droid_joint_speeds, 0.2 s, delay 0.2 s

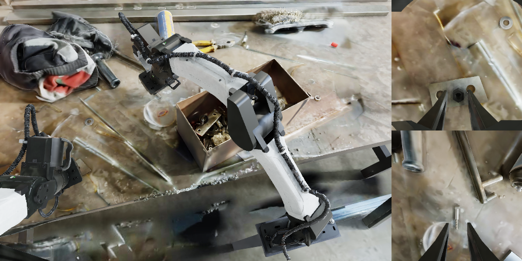R joints 30 145 132 -53 2 3, 507 -20 48, 36 17 -92, 45 -89 1, 31. L joints -17 79 33 -19 -14 -27, 285 267 24, 47 12 -88, 24 -97 0, 36. Camera 3 -6 700, 43 -14 -89, -23 -97 4

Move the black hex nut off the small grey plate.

[0.00, 0.00, 0.00, 0.00, 0.00, 0.00, 0.67, 0.00, -0.01, -0.01, 0.01, 0.00, 0.00, 0.72]
